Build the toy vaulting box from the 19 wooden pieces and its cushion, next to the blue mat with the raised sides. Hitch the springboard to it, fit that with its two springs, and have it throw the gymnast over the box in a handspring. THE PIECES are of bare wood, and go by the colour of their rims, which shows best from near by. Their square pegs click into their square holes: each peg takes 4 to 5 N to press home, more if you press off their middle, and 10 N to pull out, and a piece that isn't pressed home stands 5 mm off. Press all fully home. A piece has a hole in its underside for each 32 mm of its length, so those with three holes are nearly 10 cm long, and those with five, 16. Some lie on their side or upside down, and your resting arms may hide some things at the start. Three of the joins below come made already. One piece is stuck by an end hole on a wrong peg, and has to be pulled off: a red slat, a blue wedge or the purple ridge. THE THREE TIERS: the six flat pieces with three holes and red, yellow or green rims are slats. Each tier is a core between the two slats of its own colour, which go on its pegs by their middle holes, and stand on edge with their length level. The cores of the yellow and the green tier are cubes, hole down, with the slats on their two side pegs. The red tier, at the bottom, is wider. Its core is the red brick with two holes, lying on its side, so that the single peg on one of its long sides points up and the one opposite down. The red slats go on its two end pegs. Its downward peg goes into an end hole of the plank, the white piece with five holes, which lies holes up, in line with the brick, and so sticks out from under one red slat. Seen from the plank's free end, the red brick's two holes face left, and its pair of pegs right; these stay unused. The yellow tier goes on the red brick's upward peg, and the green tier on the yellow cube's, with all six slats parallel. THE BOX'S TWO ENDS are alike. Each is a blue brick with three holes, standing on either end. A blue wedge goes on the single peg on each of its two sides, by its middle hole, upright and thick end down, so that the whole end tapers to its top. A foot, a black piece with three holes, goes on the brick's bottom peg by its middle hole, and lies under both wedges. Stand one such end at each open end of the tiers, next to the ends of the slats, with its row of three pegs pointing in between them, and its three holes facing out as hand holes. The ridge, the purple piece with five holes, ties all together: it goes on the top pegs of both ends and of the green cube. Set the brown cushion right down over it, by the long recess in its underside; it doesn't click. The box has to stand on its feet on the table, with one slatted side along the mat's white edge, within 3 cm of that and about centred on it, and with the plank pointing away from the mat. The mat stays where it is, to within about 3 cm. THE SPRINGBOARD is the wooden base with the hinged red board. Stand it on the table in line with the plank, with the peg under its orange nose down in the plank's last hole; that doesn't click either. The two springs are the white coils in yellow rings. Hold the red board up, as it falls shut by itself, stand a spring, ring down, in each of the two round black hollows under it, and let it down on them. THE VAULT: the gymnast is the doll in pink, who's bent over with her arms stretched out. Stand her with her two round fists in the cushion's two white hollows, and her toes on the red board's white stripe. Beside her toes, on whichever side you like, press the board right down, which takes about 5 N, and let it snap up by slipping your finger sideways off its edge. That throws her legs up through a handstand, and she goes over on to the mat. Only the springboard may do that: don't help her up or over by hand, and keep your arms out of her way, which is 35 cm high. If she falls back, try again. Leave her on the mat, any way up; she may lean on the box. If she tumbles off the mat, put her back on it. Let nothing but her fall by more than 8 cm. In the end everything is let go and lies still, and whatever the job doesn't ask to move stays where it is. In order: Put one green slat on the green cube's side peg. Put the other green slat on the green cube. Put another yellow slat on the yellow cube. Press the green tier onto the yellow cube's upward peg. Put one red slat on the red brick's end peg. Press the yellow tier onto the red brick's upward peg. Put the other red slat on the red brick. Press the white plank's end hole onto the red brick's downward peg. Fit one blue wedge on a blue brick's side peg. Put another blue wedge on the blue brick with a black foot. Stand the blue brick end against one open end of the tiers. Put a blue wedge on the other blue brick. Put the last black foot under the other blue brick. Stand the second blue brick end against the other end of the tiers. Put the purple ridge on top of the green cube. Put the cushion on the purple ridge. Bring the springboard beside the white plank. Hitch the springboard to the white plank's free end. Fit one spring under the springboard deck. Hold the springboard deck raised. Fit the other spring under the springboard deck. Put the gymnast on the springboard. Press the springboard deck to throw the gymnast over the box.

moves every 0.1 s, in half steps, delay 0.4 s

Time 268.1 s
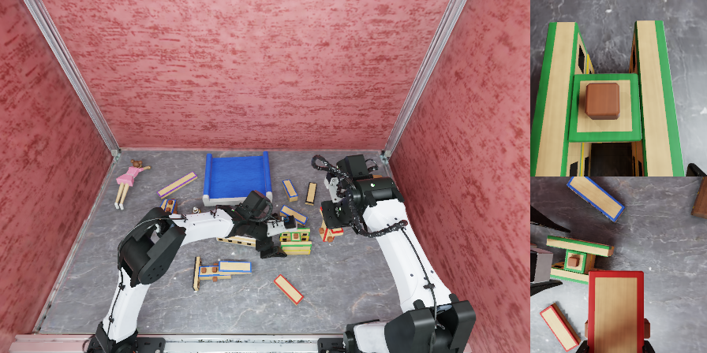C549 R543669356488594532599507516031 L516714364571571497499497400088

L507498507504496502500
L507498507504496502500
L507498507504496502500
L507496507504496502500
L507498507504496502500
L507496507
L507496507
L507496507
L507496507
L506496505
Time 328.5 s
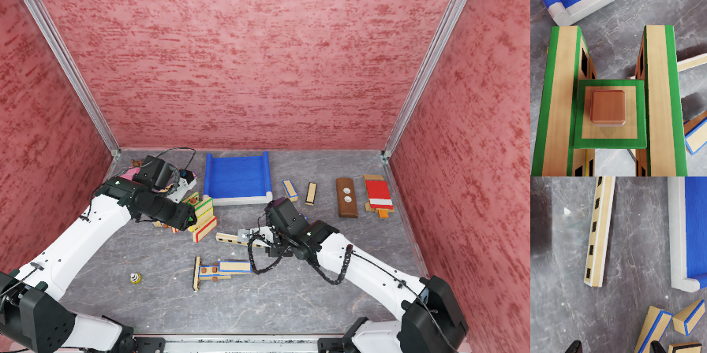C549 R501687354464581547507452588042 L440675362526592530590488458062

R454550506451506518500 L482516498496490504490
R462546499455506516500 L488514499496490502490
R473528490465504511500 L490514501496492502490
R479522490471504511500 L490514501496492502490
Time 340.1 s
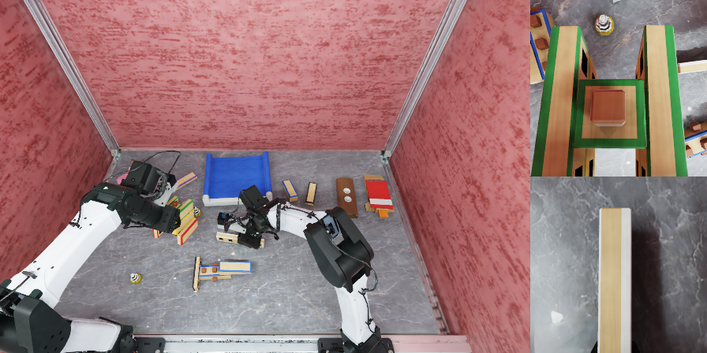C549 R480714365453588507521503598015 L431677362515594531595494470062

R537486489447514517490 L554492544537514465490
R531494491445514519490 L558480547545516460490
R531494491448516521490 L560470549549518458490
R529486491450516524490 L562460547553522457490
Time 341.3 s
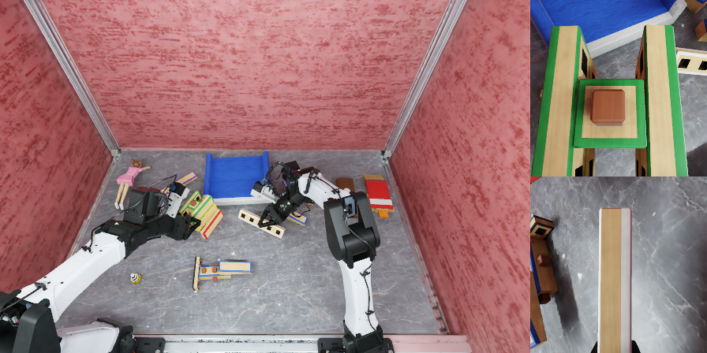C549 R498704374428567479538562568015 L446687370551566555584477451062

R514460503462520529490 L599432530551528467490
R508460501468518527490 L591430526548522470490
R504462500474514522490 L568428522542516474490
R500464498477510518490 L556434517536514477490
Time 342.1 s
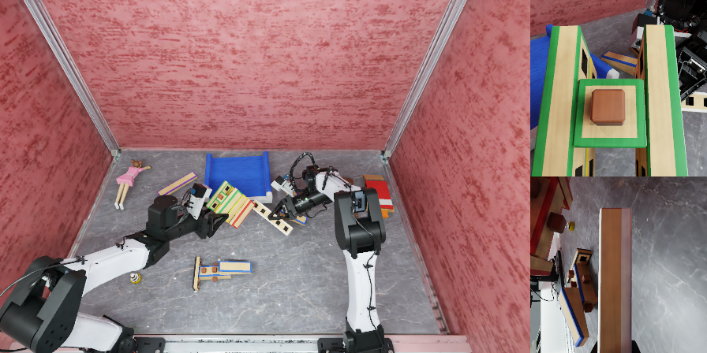C549 R504699378412544480534585541015 L468683376573535558567480428062

R500470496487506511490 L525448516523504486490
R497468494489506511490 L525448516523504486490
R495464490491504509490 L527448516523504486490
R493460491493504509490 L529448516523504486490
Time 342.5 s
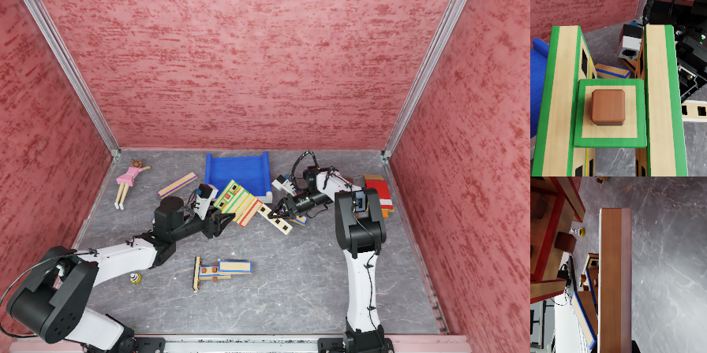C549 R504697378410540480532588535015 L472683376577530557563481425062

R493460491495502508490 L523446516521502486490
R495460492497502508490 L517440517521502486490
R497460492499502510490 L513438517523500488490
R497460492501500510490 L513438517523500488490
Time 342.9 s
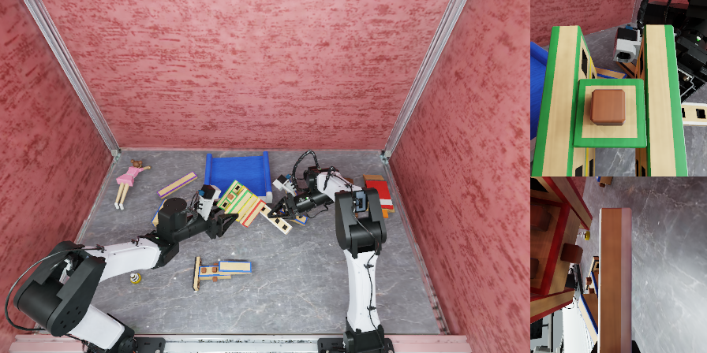C549 R504697378410538481532590530015 L475684376578529556562481424062

R495460492501500508490 L513440517521502488490
R495460492501500508490 L513442515521502488490
R495460492501500508490 L513442515521502488490
R497460492501500508490 L513442515521502488490
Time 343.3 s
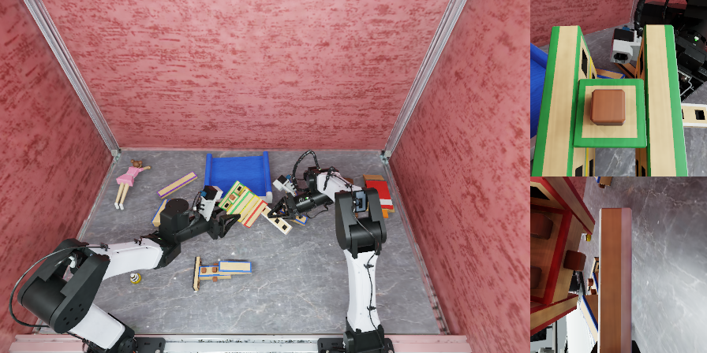C549 R504697378409538481532590529015 L475684376578528556562481424062

R497460492501500508490 L513444515521502488490
R497460492501500508490 L513444515519502488490
R497460492501500508490 L513444515519502488490
R497460492501500508490 L513446513519502490490
R497462492501500508490 L513446513519502490490
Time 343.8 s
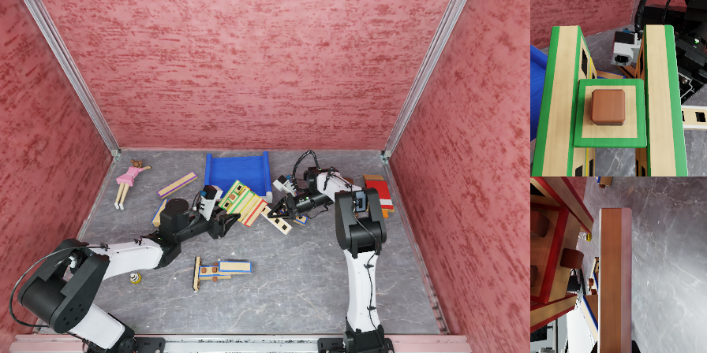C549 R504697378409538481532590529015 L475684376578528557562481424062

R497470494 L513446515519502490490
R498484496 L513446515519502488490
R500494498 L513446513519502488490
L513446513519502488490
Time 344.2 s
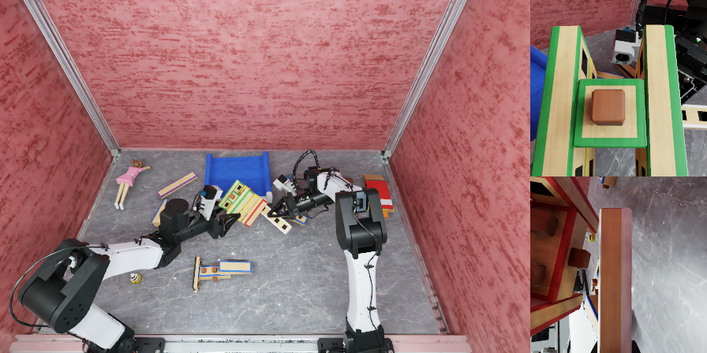C549 R504694377409536481530591528015 L476684376578527557562481424062

L513446513519502490490
L513446513519502490490
L513446513519502490490
L513446513519502490490
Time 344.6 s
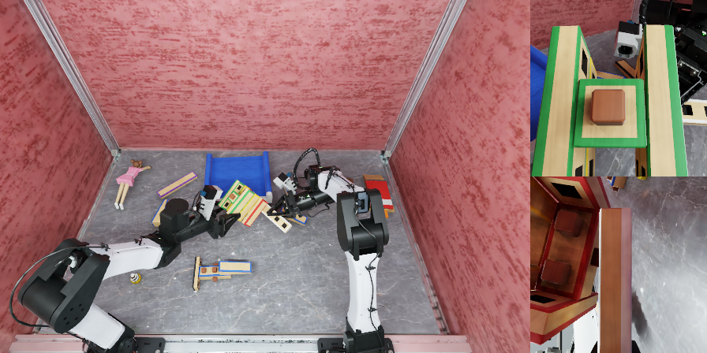C549 R503692377408535481529592528015 L476684377578527557562481424062

L511446515519502490490
L511450513517502490490
L509456511517502490490
L509460509515502491490
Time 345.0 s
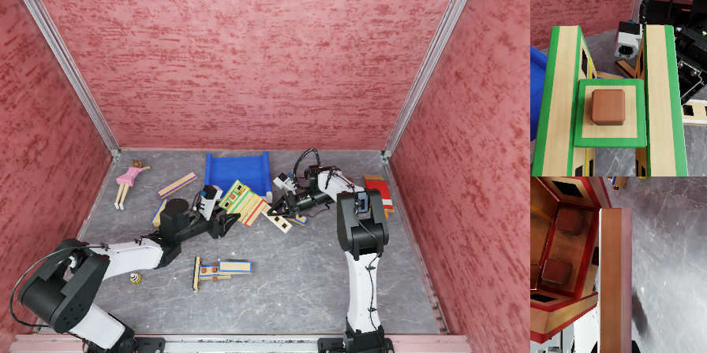C549 R503692377408534481528592528015 L476683377578527557562481424062

L509460509515502491490
L507462507513502493490
L507464507513502493490
L507464507513502493490
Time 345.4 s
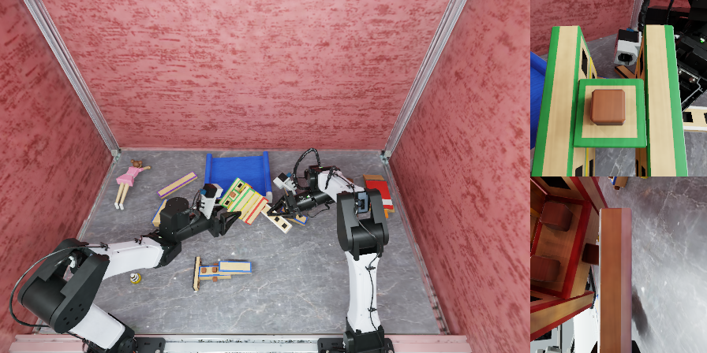C549 R503692377408534481528592529015 L476682377578525557562482424062

L507464507513502493490
L507464507513502493490
L507464507513502493490
L507466507511502493490
L506472505510502495490
L504484502506502497490
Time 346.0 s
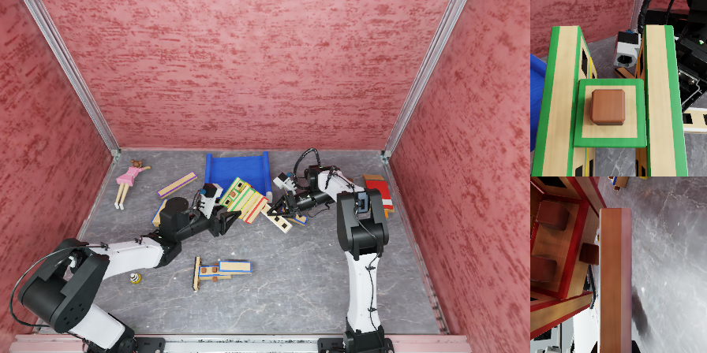C549 R503692377408534481528592529015 L476681377578524557562482423062

L504494500
hold
hold
R498498498
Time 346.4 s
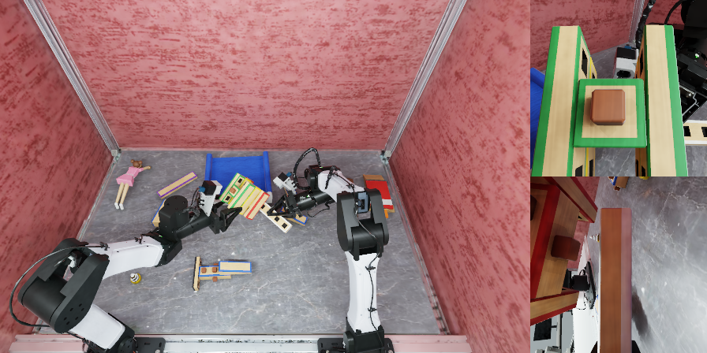C549 R503692377408534481528592529015 L477678379579520558561484423062

R496496496
R494492495
R493488493
R493486493502500500490
R491490491
R493496491
R495502490
R497506490
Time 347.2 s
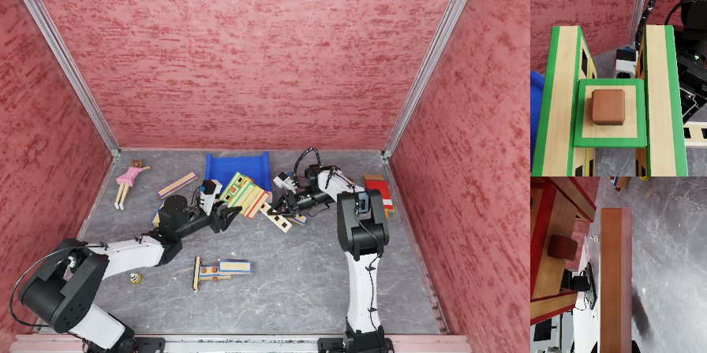C549 R503690377408534481528591530015 L477677379579519558561484422062

R497506490
R497506492
R497504492
R497504492
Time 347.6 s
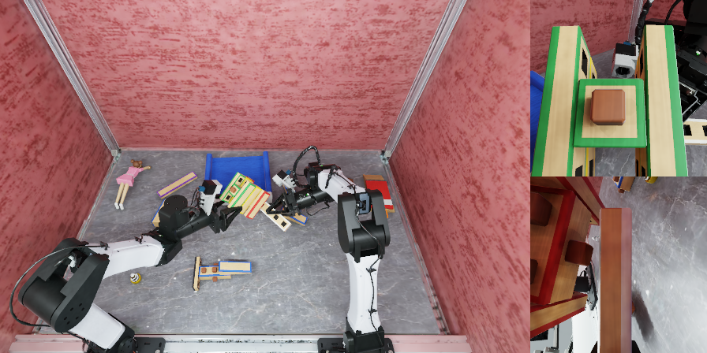C549 R503689377408534482528591531015 L477677379579519558561484422062

R497504492
R497504492
R497504492
R497502492
R498500496
hold
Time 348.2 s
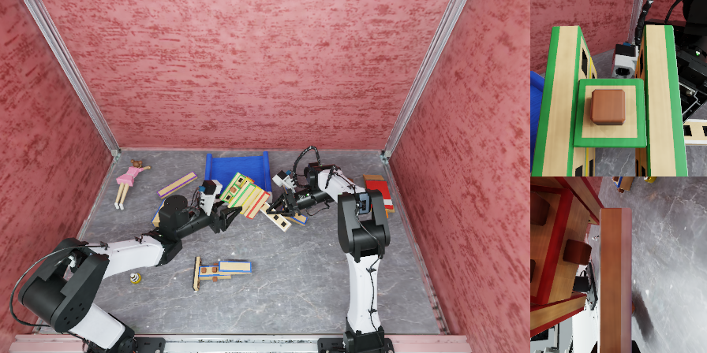C549 R503690377408534482528591530015 L477677379579519558561484422062

hold
hold
R500500498
R498500498500498500490
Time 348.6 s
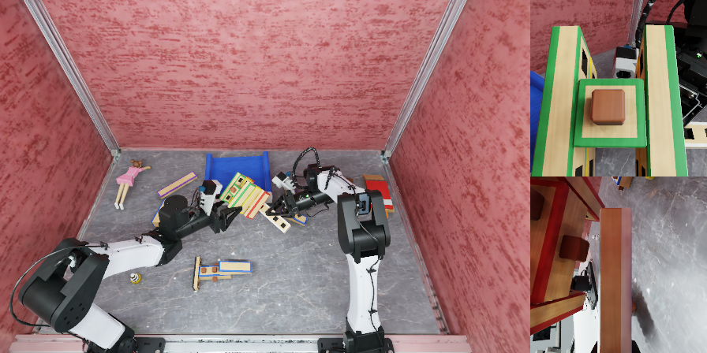C549 R502690376408534481528591529015 L477677379579519558561484422062

R498500496498498502490
R496500496
R496500496498496502490
R496500498
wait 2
R500506502
R500506504
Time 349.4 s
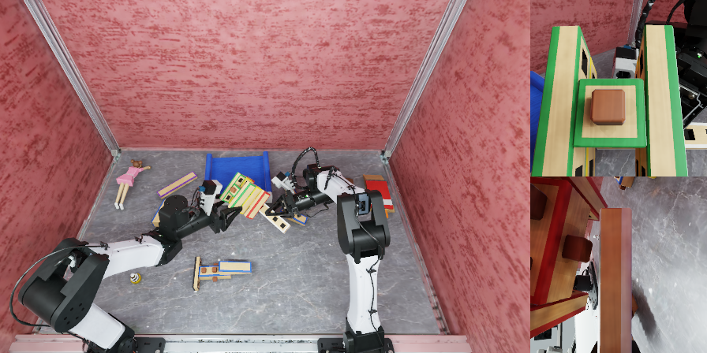C549 R502689375408534480527592529015 L477677379579519558561484422062

R500508504
R500508504
R500510502
R500510502
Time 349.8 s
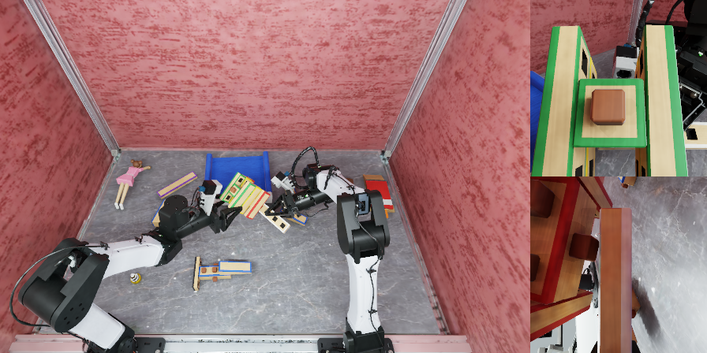C549 R502689375408534480527592530015 L477677379579519558561484422062

R500512502
R500512502
R500510502
R500510502
R500512502
R500512502
R500512502
R500510502
R500512502
R500510502
R500510502
R500510502
R500510502
R500512504
R500512504
R500512502
R500510500
R500510500
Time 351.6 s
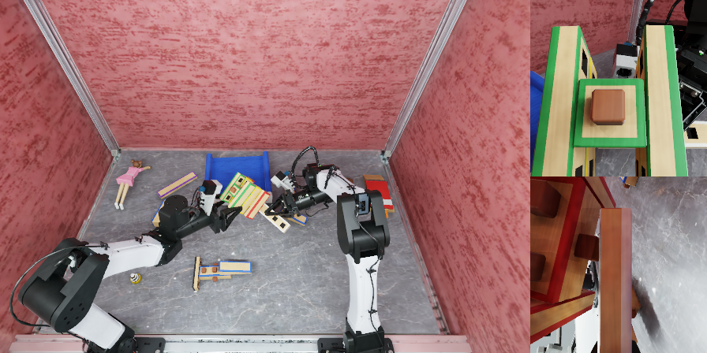C549 R502688375408533480527591530015 L477677379579519558561484422062

R500510500
R500510500
R500510500
R500510500
R500510500
R500508500
R500504500
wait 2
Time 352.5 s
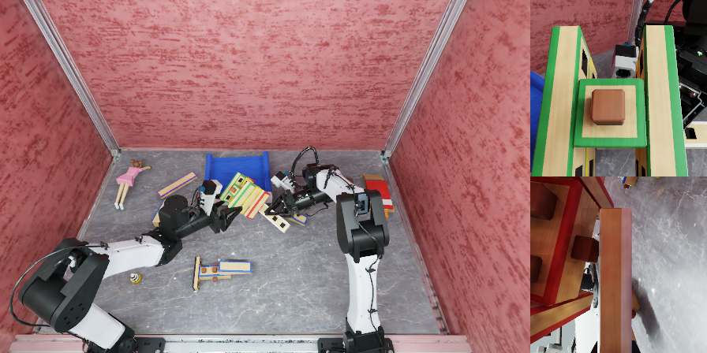C549 R502689375408533479527592530015 L477677379579519558561484422062

hold
R498498500
R496496500
R492488499 L500504498
R488482497500500502490 L500510498498500500490
R486472497503500506490 L499522494492500503490
R486464499505500510490 L499534490488502505490
R490468501507500507490 L499532490488502505490
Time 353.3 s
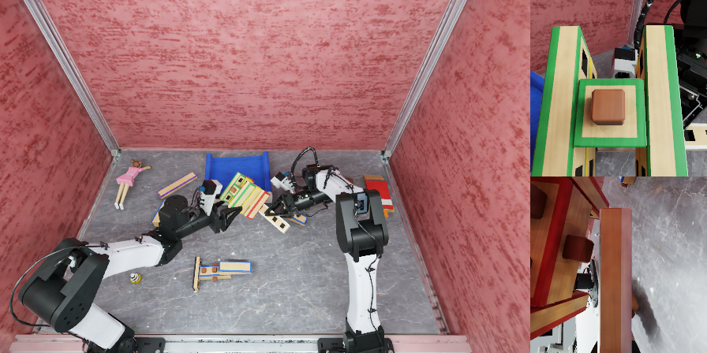C549 R501690375408533479527592529015 L477677379579519558561484422062

R492468501507500507490 L499530490488502505490
R496464500507500507490 L494538495487498507490
R500460502507502507490 L488544497485496509490
R504456504507502509490 L482552500483492510490
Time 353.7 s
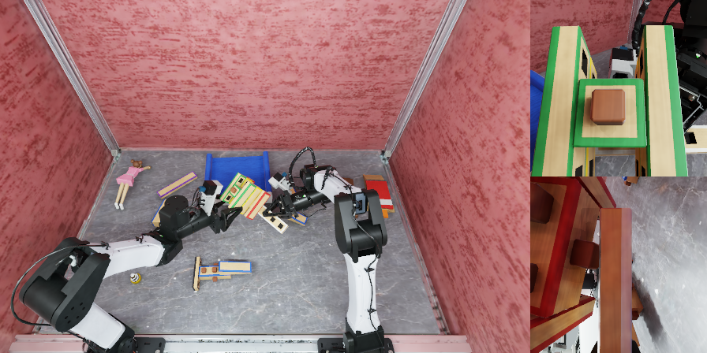C549 R500689375408532478526592528015 L477678379579520558561484422062

R508454503507502509490 L478558502481490512490
R508454503507502509490 L480558500481492512490
R506452503509502511490 L478566500479490514490
R506452503511502511490 L474572502477488516490
R508452503511502511490 L470576503475486516490
R508450505511502511490 L466580505473486518490
R510448505511504511490 L464586505473484518490
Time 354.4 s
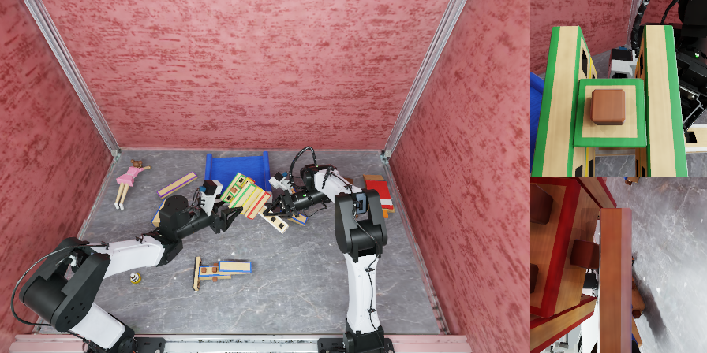C549 R500688374408532478526593527015 L478677378580519557560484421062

R508448505513504513490 L462590505472482520490
R506450505513502511490 L462590505471482519490
R504450504513502511490 L464588503471484519490
R502450502513502511490 L466588501471486519490
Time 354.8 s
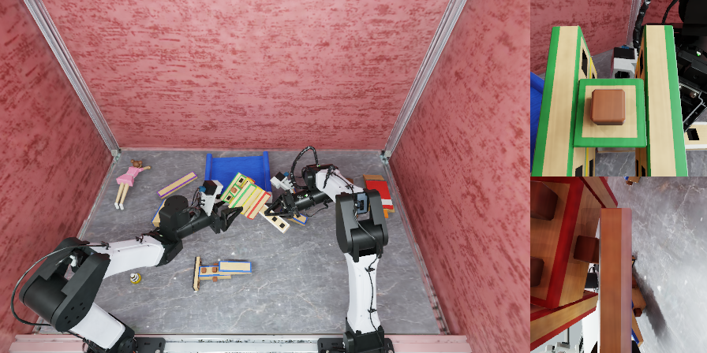C549 R502688374408532478526593526015 L478677378580519557560485422062

R502452502511502511490 L464586501471486519490
R502452502511502511490 L466586501471486519490
R502452502511502511490 L466586501473486518490
R502452502511502511490 L466586501473486518490
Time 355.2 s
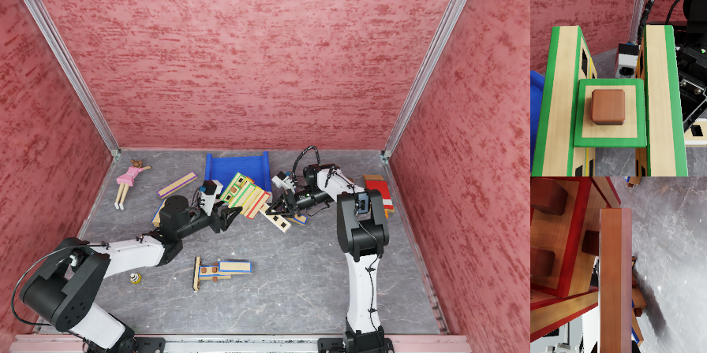C549 R502688375407531479525593527015 L477678379579520558561485422062

R502452502511502511490 L466586501471486519490
R502454502511502511490 L464586501471486519490
R500454502511502509490 L464586503471486519490
R500456502511502509490 L464588503471484519490
R498460502511500509490 L464590503471484519490
R498462502509500509490 L462592503469484519490
R498464502509500509490 L462594503470484521490
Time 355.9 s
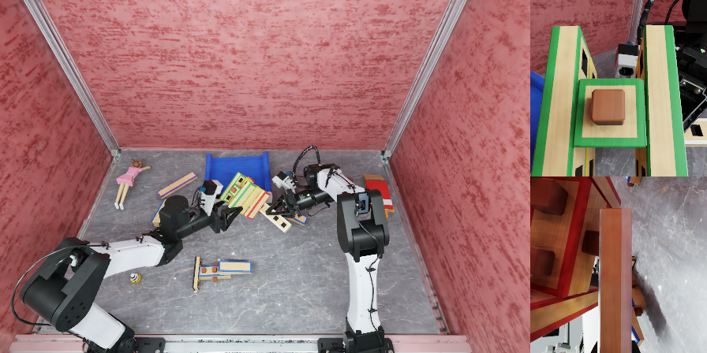C549 R502687375407531479525593527015 L478677379579519558561485422062

R498466502509500509490 L462596503468484521490
R496468502509500509490 L462598503468484521490
R496468502509500509490 L462598503468482521490
R496468502509500509490 L462598503468482521490
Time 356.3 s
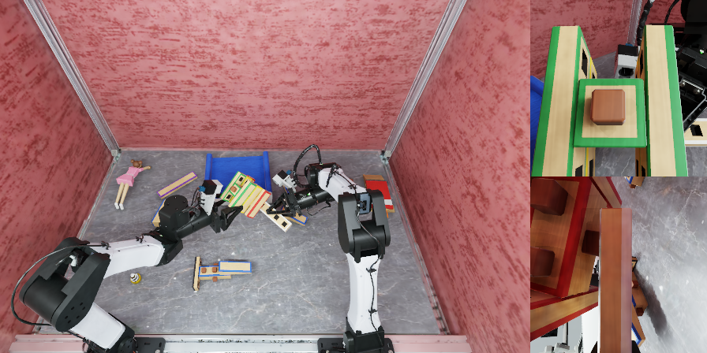C549 R503686375407531479525593528015 L478676379580517558560486421062

R496468502509500509490 L462598503468482521490
R496468502509500509490 L460598503468482521490
R496468502509502509490 L460598503468482521490
R496468502509502509490 L462596503468482521490
R496468502509500509490 L462598503468482521490
R496468502509500509490 L462598503468482521490
R496468502509502509490 L462596503468482521490
R496468502509502509490 L460598503468482521490
R496468502509500509490 L462598503468482521490
R494466503508502503490 L462598503468482521490
R494464501508504495490 L462598503468482521490
R492462499509506489490 L462598503468482521490
R494462497509506485490 L462600501466484521490
R494468497506506481490 L464602501466484521490
R494472497506506481490 L464604501464484523490
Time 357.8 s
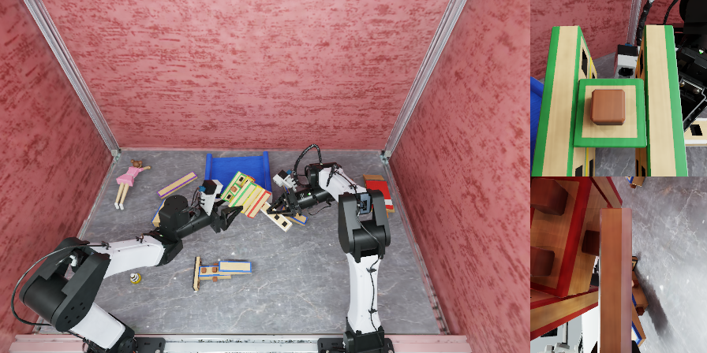C549 R503685375407532480526592528015 L478676379580517558560486421062

R492476497506508479490 L464606499464484523490
R492476495506508479490 L464604499464486523490
R492476495506508477490 L466602499464486523490
R492478495506508477490 L466602499466486523490
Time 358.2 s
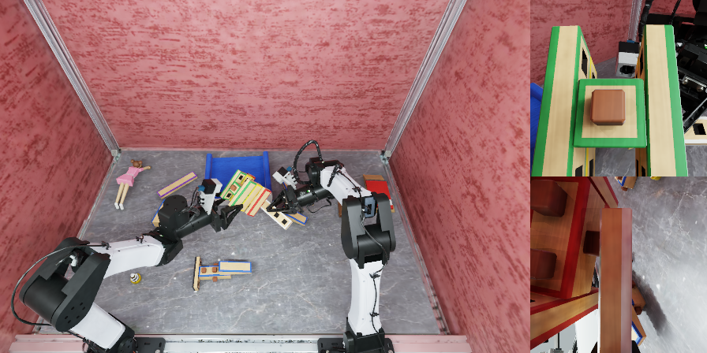C549 R503683375410541483535589528015 L478674379580515558560486421062

R490478495505506484490 L470598497466488521490
R488478495505504490490 L473592494468490521490
R487480493505502494490 L477588494469492519490
R483478493506500496490 L481584492471494519490
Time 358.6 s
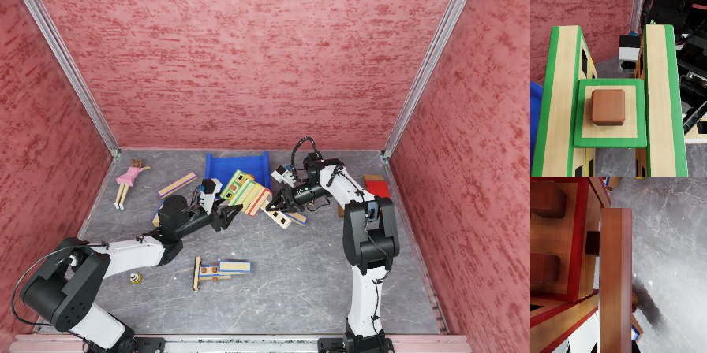C549 R502682374415551486546585527015 L478675379580515558560486421062

R471466488510494505490 L490584483471500517490
R459456485511490513490 L500586474469506517490
R457456486511490515490 L500586472469506517490
R452446484515492517490 L499596470465506519490
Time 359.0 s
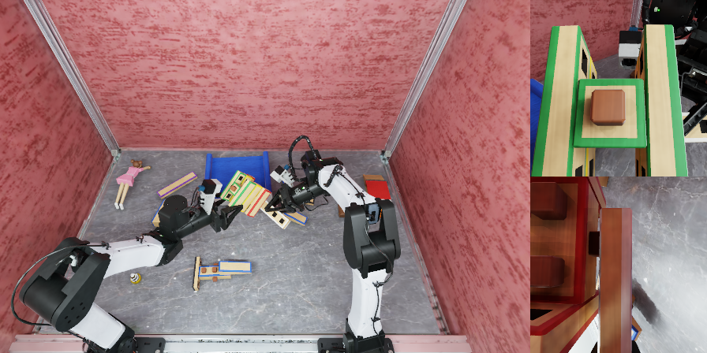C549 R502682374417555487550583525015 L478675379580516558560485422062

R448440482519492516490 L499604468462506519490
R446436481521494516490 L497612464460506522490
R448436480522492518490 L497612466460506522490
R455438486510488523490 L497610466462506521490
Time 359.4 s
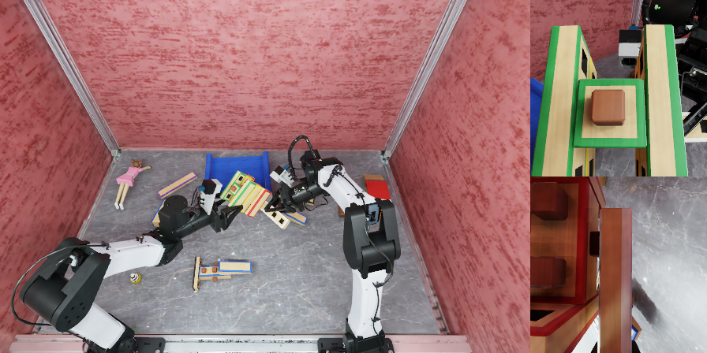C549 R501682374418555487551582525015 L478676379579517558561485422062

R459436489496482528490 L495608466462506521490
R459440491506478528490 L495608468462506521490
R459448493519474529490 L495612468460506524490
R458454483517484537490 L497616464460508524490
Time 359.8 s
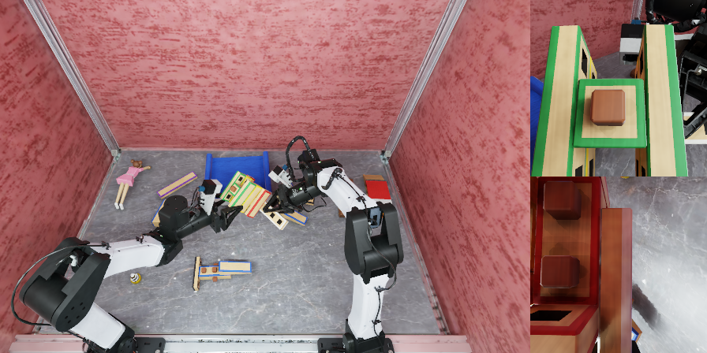C549 R500681373419558490554580526015 L478676379580517558560485422062

R456454482516490545490 L499618464460508524490
R456452480511490537490 L499618464460508524490
R457436486511488529490 L499606466462508521490
R455422492514488527490 L497592470465506519490
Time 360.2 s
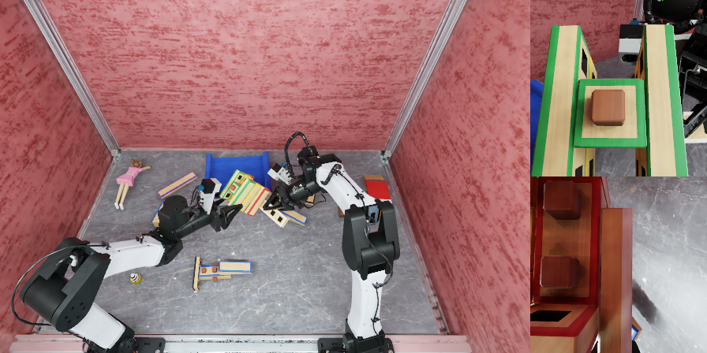C549 R500680374420558487554580529015 L478675379579516559561484422062

R455424492514488527490 L497592470465506519490
R455428490514486527490 L497598468466506521490
R455430490514486527490 L497598468464506521490
R455430490515486529490 L497598468464506521490
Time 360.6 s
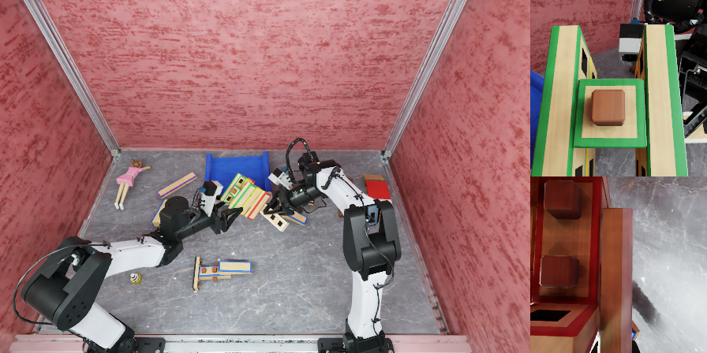C549 R500683373419557487552581526015 L478678378580518558560484422062

R455432490515486529490 L495600468464506521490
R455434490515486529490 L497602468464506521490
R455434488515486529490 L497602468464506521490
R463448491512490521490 L498580474471506517490
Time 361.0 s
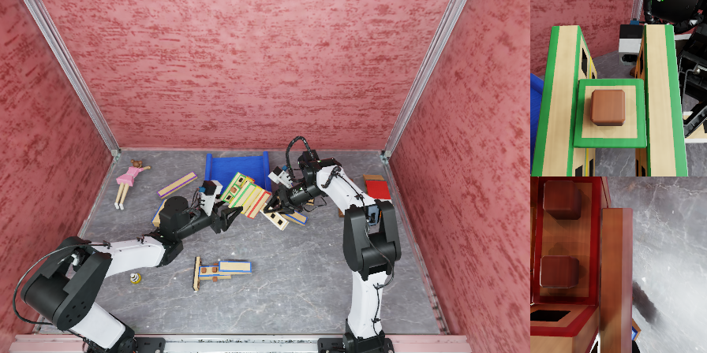C549 R500682373419557487552581526015 L478677379580517558560484422062

R471464494507492515490 L498560480477504514490
R480480496505496508490 L501536486485504509490
R486492499502498502490 L501520490493504507490
R488494499500498500490 L501516492492504505490
R494504501500500496490 L501502494498502502490
R500514502497502492490 L500492496502502502490
R504520504497502490490 L500482496504502500490
R508524505497504488490 L500476498506502497490
R510530505495504486490 L500470498508502497490
R512534505495504484490 L500464500510502497490
R514538505494506482490 L500458502512500495490
R516542505492506481490 L498454502514500495490
R518546504492506479490 L498448502515500493490
R518546504492506479490 L498448502515500493490
R518546504492506479490 L498450502516500495490
R518546504492506479490 L498450502516500495490
R518546504492506479490 L498450502516500495490
R518544504492506481490 L498450502515500493490
R518544504492506481490 L498450502515500493490
R518544504492506481490 L498450502516500495490
R518544504492506481490 L498450502516500495490
R518542504492506481490 L498450502516500495490
R518542504492506481490 L498450502516500495490
R518544504494506480490 L498450502516500495490
R518542504494506480490 L500450504515500493490
R519544506494506480490 L500452504515500493490
R519544506494506480490 L500454504515502493490
R521544506494506480490 L500454504515502493490
R521544506494506480490 L500454504515502493490
R519544506494506480490 L500454504515500493490
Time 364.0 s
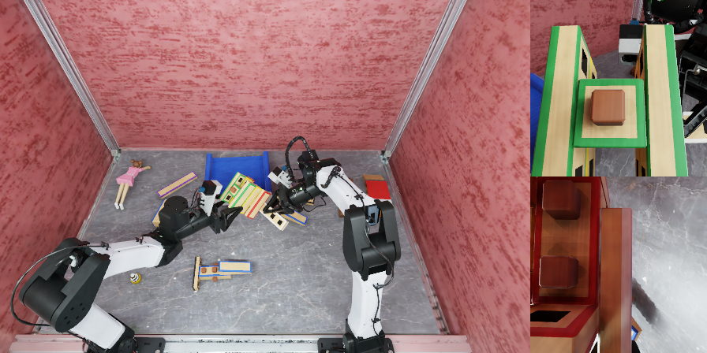C549 R500682373419557487552581526015 L478677378579518558561484422062

R521544506494506480490 L500454504515502493490
R521544506494506480490 L502456504515502493490
R521544506492506481490 L502456504515502493490
R521544506492506481490 L502456504513500493490
R506522501497502488490 L502482500506502497490
R492502499502498498490 L504508496496504502490
R482484498504496506490 L505534490486504505490
R474472496507494511490 L505554486481504510490
R476468498509494513490 L505560484479504510490
R469458495511494515490 L504574480473506512490
R465448491513494517490 L502586476469506515490
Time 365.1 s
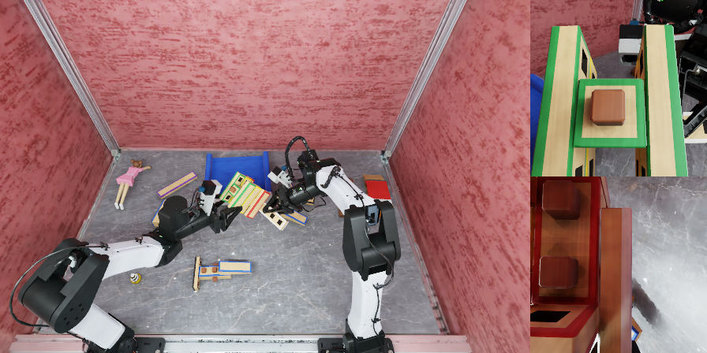C549 R500682373419556487552581526015 L477676378579518558561485422062

R461442489516492519490 L502596474465506517490
R459436487518492521490 L503602470464506519490
R459432485520492522490 L503608468462508519490
R459432485520492522490 L505610467462508519490
R463432487512488525490 L505612467462508519490
R467432489502484528490 L505612467462508519490
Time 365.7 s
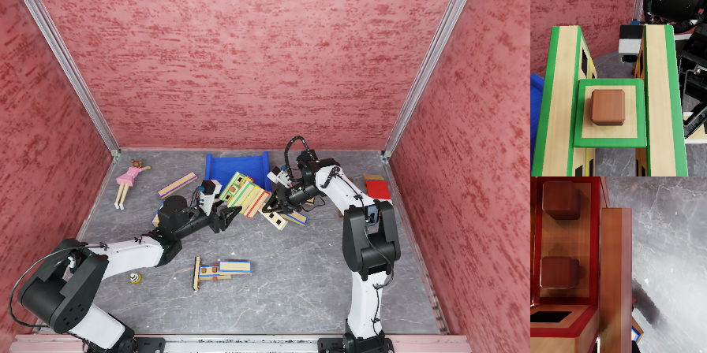C549 R499682373418556487552581526015 L477676379579518559561485422062

R467434491510480527490 L505612467462508519490
R467442493520478526490 L505614469460506520490
R467450485519484535490 L507622465458508522490
R464452483518490541490 L507624463458508522490
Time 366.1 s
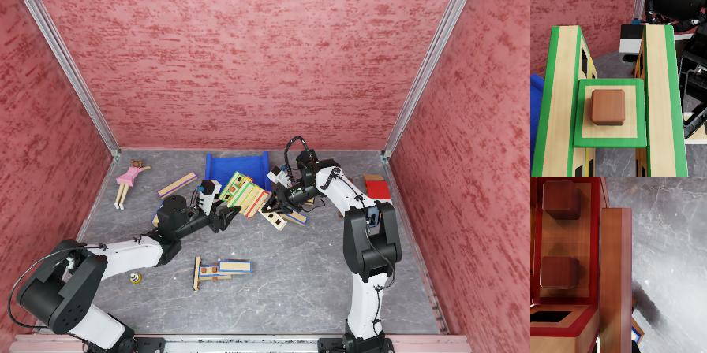C549 R499681373419557488553581525015 L477676378579518558561485422062

R464452483513490535490 L505624465458508522490
R465438485512488527490 L505616467459508518490
R465426489516488525490 L503606470463506515490
R465426491516488525490 L505606469463506515490
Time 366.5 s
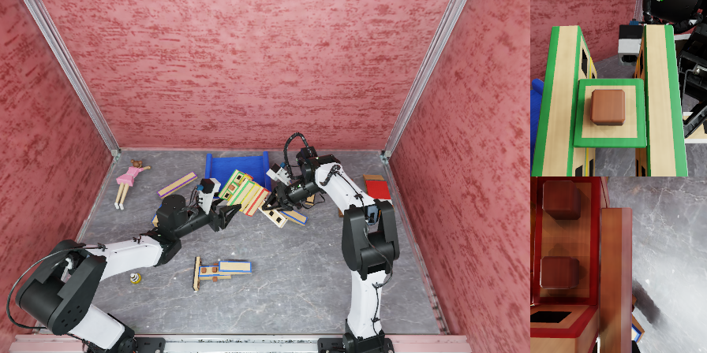C549 R499681374418556487551581527015 L477676379579518559561486422062

R465432489516488525490 L505610467461506515490
R465432489516488525490 L505610467461506515490
R465432489516488525490 L505610467461506517490
R465432489516488525490 L505610467461506515490
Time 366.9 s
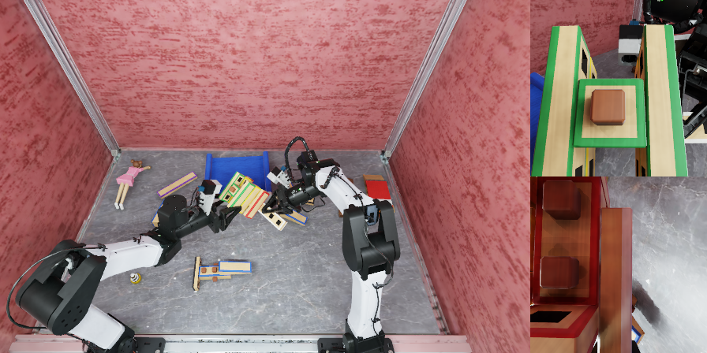C549 R499682373418555486551582526015 L477676378579519558561486422062

R465432489516488525490 L505610469461506515490
R465434489516488525490 L505610469461506517490
R467438489514488525490 L505614467459506518490
R469442487512488523490 L505618467457506518490
R469446485512488523490 L505622467457506518490
R471448484510488523490 L505624467455506518490
R471450484510488523490 L505626465455508518490
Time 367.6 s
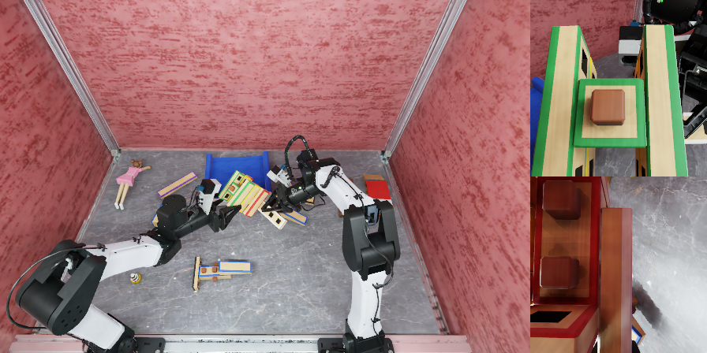C549 R499681374417555487550582527015 L476675379579517559561487422062

R471450484510488523490 L505626465455508518490
R471452484510488523490 L505626465453508518490
R470452482510488523490 L507628465453508518490
R470452482510488523490 L507628465453508518490
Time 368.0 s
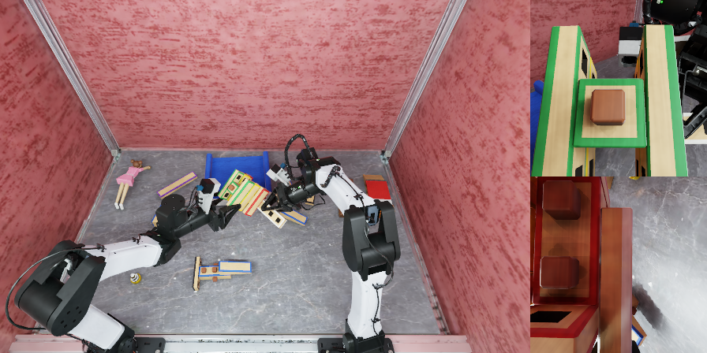C549 R499680374417555488550582528015 L476674379579516560562488422062

R477464486508490517490 L509612469459508516490
R481474488505494512490 L510596475465506513490
R485480489505494510490 L510590475467506511490
R487484489503494508490 L510582479469506511490
R493496491500496502527 L511566483474506506490
R499508492498500498527 L511550487480504504490
R508518495495502492522 L511536489486504501490
R525540506491508485500 L511522493490504499490
R525542506489508485500 L511524491490504499490
R525542506489508485500 L511526491490504499490
R531538507489508485500 L512530495490506503490
R537532509489508485500 L512532499489506509490
